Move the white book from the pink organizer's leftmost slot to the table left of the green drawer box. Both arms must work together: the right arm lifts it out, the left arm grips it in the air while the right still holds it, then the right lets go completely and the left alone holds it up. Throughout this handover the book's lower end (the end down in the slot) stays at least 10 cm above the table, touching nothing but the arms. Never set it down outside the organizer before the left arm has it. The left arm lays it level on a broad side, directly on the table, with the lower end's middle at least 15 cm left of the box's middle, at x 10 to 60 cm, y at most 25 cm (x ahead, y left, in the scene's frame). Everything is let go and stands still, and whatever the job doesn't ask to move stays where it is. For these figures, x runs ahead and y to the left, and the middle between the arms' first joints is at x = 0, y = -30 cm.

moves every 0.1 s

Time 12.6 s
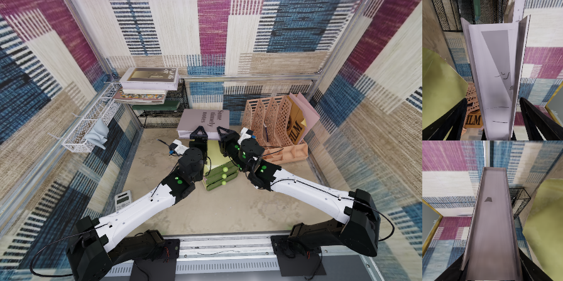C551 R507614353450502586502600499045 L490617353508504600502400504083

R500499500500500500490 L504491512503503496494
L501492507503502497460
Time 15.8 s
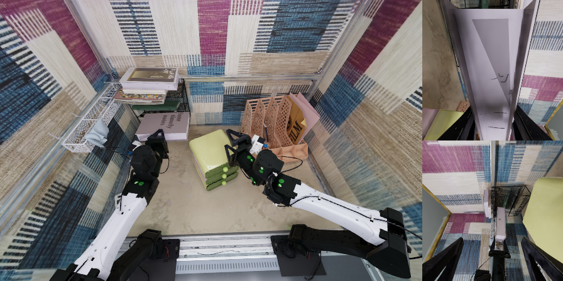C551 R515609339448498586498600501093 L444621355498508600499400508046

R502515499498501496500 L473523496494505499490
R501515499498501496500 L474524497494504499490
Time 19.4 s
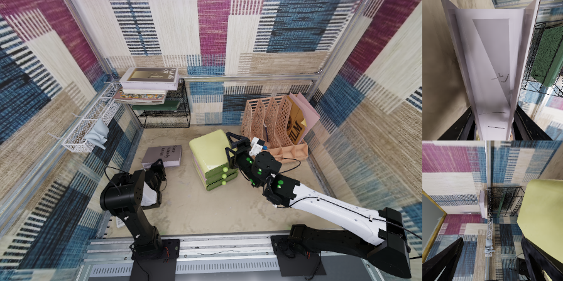C551 R515613339449501586501600499093 L425688359492525596498403525046

L501503498
hold
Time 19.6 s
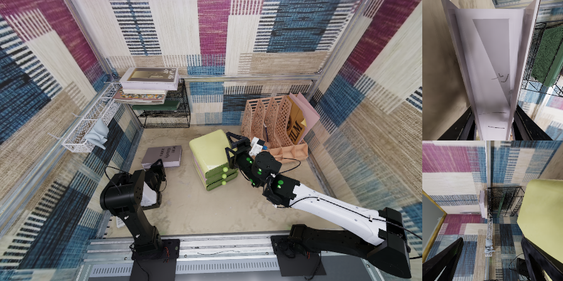C551 R515613339449501586501600499093 L425688359493525596498403525046

hold
L501501499499500500540
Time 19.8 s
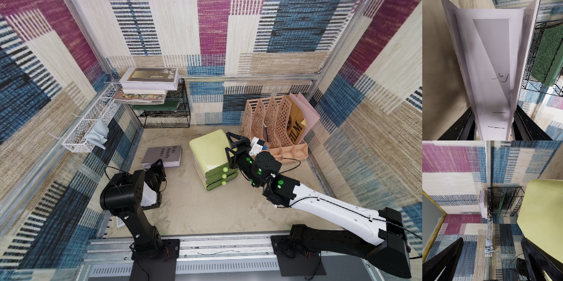C551 R515613339449501586501600499093 L425688359493525597498403525053

L501501500499500500540
L501502499499500499526
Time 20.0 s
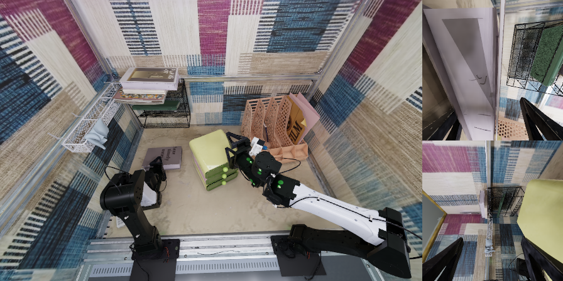C551 R515613339449501586501600499093 L425688359493525597498403524085

L501503499
L501503499
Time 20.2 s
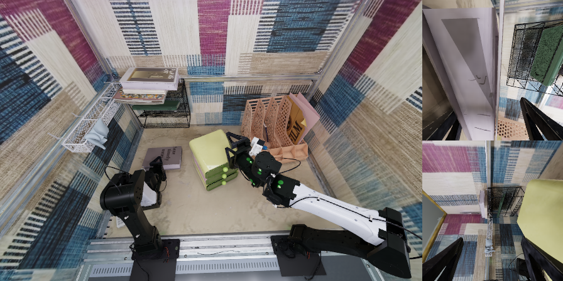C551 R515613339449501586501600499093 L425688359493525597498403524085

L501503499
L501503499
L501504499491500499500
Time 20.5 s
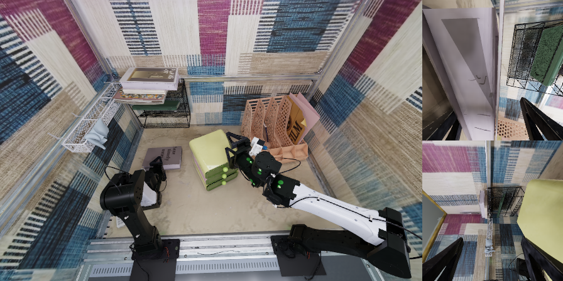C551 R515613339449501586501600499093 L425688359493525596498403525085

L501504498485500499500
L501503496478500498500
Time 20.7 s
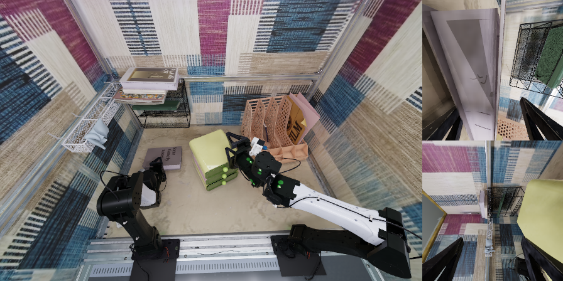C551 R515613339449501586501600499093 L426688359493531595497405531085

L500504496475500499500
L501515490471500498500
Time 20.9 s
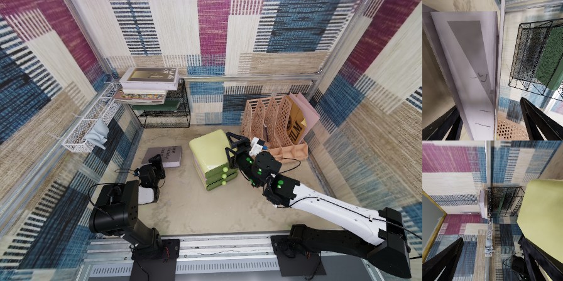C551 R515613339449501586501600499093 L425684360494538592497407537085

L502525482467500498500
L502527475470500499500
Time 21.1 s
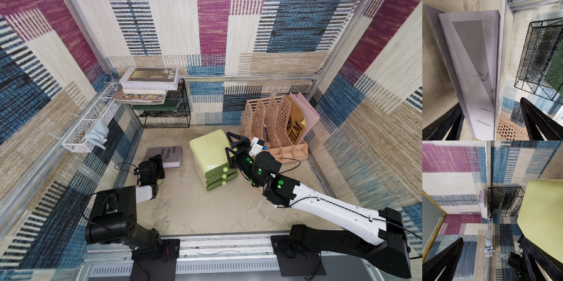C551 R515613339449501586501600499093 L426686358495549587495413549085

L502521471475500500500
L501512471482500500508
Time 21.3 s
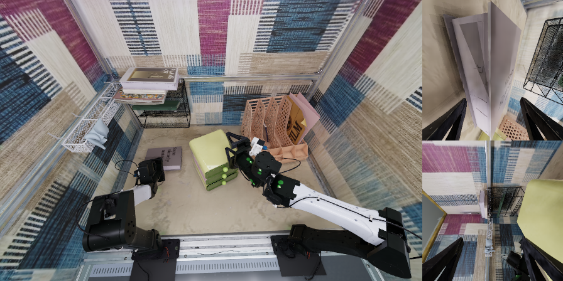C551 R515613339449501586501600499093 L427689354496558581495419558087

L500504476488500501508
L499502482491499501500
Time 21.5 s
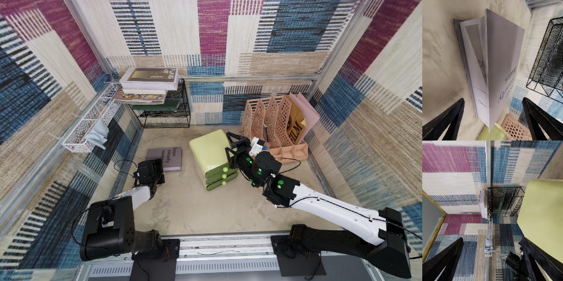C551 R515613339449501586501600499093 L427688352496561579495421561093

L499496482493499501500
L498490480494499501500
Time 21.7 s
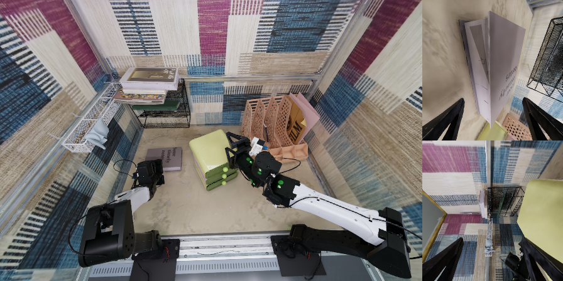C551 R515613339449501586501600499093 L427687350497562578495422562093

L497491483495499501500
L497497488496499501500
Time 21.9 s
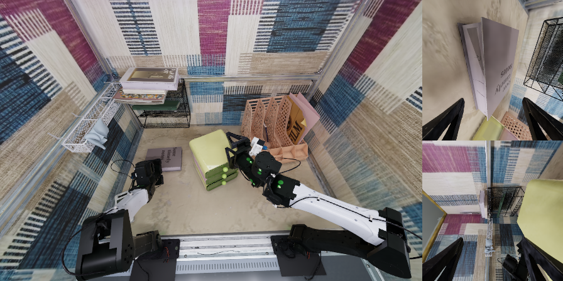C551 R515613339449501586501600499093 L427683348496561579495421561093

L497507491494499501500
L498509492494499501500
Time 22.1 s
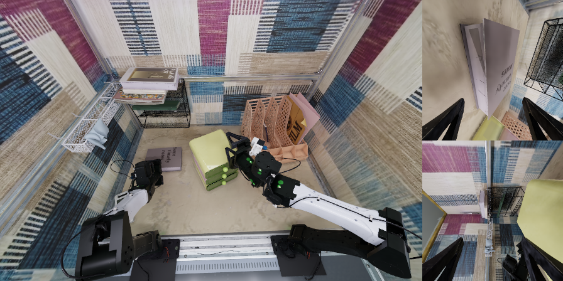C551 R515613339449501586501600499093 L427684348496562578495422562093

L497507493495499501500
L497506494496499501500
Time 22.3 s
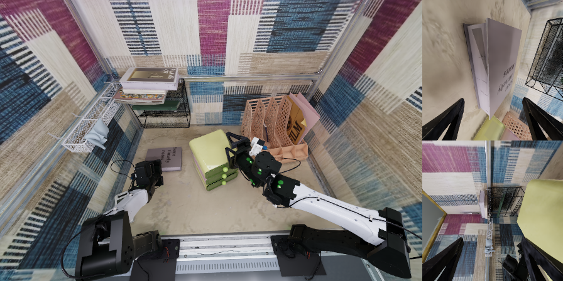C551 R515613339449501586501600499093 L427684347496563577495422563093

L497504496497499501500
L497502497
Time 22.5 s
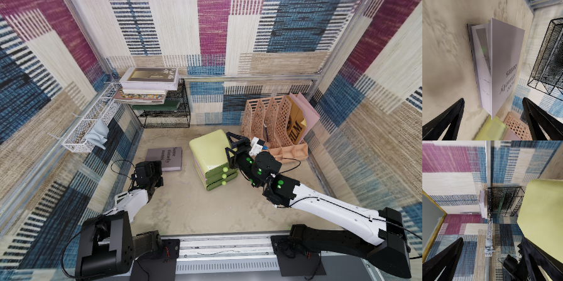C551 R515613339449501586501600499093 L427685346496565576495424565093

L497500499
L497499500
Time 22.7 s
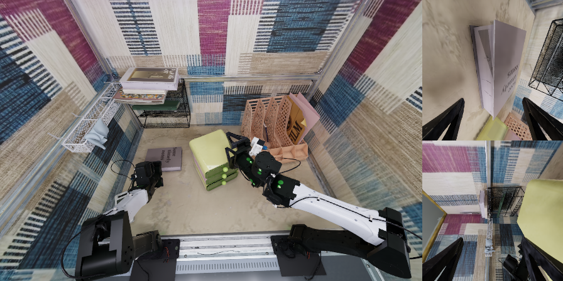C551 R515613339449501586501600499093 L427686346496566575495425566093

L498498501
L499498501
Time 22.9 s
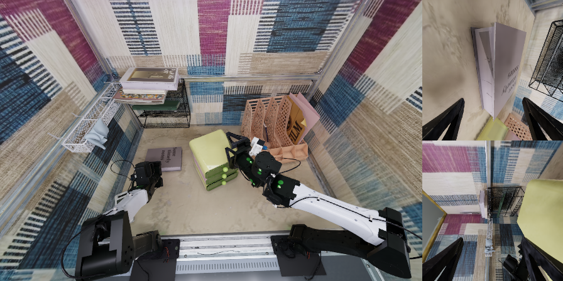C551 R515613339449501586501600499093 L427686346495566575495425566093

L500497502
L500498502
L500498502
L500497502
L500498502
L500498502
L500498501
L500498501
L500498501
L500498501
L500498501
L500498501
L500498501
L500498501
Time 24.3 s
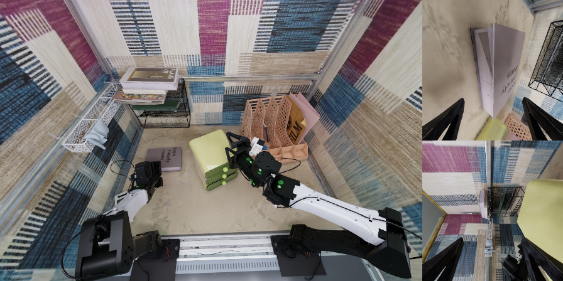C551 R515613339449501586501600499093 L427685346495565575495424565093

hold
hold
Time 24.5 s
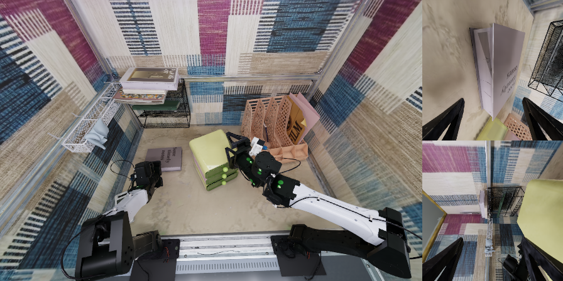C551 R515613339449501586501600499093 L427685346495565576495424565093

done
